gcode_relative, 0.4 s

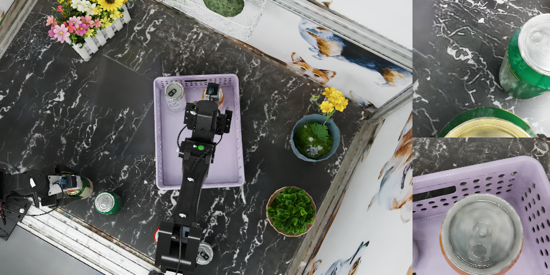R 522 -141 113, 65 21 -73, 31 -95 0, 88. L 144 85 118, 39 -58 -72, -83 -55 0, 66. Camera 216 -291 1483, 16 9 -98, 47 -88 0

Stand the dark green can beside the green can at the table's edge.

T1 G91 G1 X15.4 Y5.0 Z-16.2 A0.0 B0.0 C0.0 S88.9
T2 G91 G1 X-0.4 Y-0.5 Z-9.9 A-0.1 B-0.1 C0.0 S25.3
